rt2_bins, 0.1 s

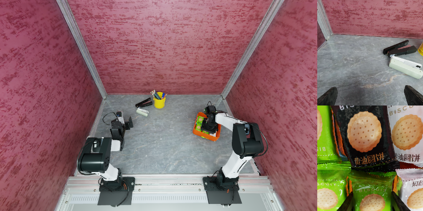R 343 -294 33, 14 -6 -99, -40 -92 0, 45. L 397 315 115, 96 5 -28, 7 -100 5, 92. Camera -131 74 893, 64 -1 -77, -1 -100 1

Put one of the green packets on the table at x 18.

0 128 128 128 128 128 128 148 128 128 128 128 128 128 0
